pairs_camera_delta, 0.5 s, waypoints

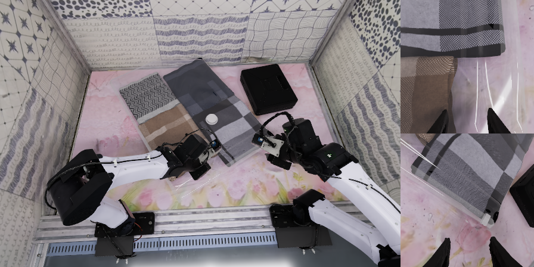R 242 52 768, -25 -4 97, 37 -93 6, 44. L 16 116 847, 45 15 88, 54 74 -40, 42. Camera 842, -1 -48 -88

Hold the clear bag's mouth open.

R: grip=-1 | L: position x=+0 y=+0 z=+0 grip=-42
